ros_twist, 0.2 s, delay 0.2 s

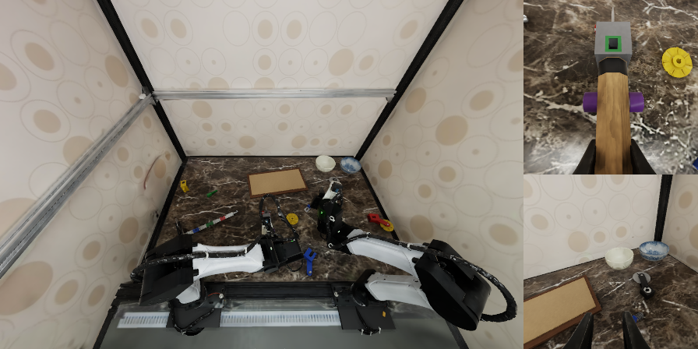R 351 -211 189, 95 -27 -18, -30 -95 -14, 25. L 176 30 84, 59 -3 -80, 9 -99 10, 28. Camera -55 64 799, 63 -1 -77, -1 -100 0

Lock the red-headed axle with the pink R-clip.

right_twist: {linear: {x: 0.000, y: 0.000, z: 0.000}, angular: {x: 0.00, y: 0.00, z: 0.00}}
right_gripper: {position: 0.025}
left_twist: {linear: {x: 0.000, y: 0.000, z: 0.000}, angular: {x: -0.01, y: -0.02, z: 0.01}}
left_gripper: {position: 0.000}
